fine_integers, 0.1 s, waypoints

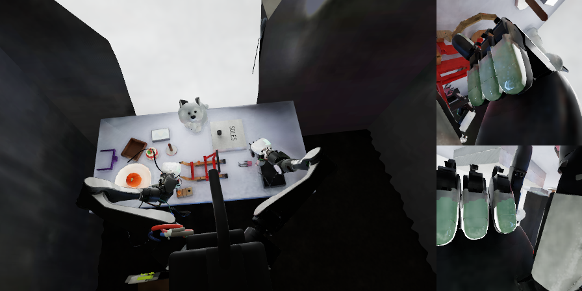R 387 -237 45, -14 55 -82, -97 -26 -1, 35, tips 30 97 69, 35 39 76, 15 70 -3, 30 67 -19, 44 66 -31. L 284 177 86, -8 -12 -99, 100 0 -8, 29, tips 8 -101 86, 6 -48 89, 16 -80 19, 36 -79 13, 54 -79 7. Camera -182 -5 1281, 48 -3 -88, -9 -100 -1
38716,-23725,4461,-21359,16406,6568,3483,3019,9657,6880,3476,3935,7627,1467,6967,-329,2980,6688,-1873,4398,6617,-3142,28366,17676,8580,21922,21991,-2186,2850,767,-10125,8583,636,-4756,8853,1601,-7951,1940,3595,-7894,1317,5397,-7947,732

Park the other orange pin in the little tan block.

38704,-23734,4433,-21360,16445,6707,4003,3038,9483,6848,3483,4059,7586,1468,6967,-329,2979,6688,-1874,4398,6617,-3142,35215,11023,9188,21817,21830,-2327,3364,782,-10017,8564,651,-4897,8812,1601,-7951,1939,3595,-7894,1317,5397,-7947,731
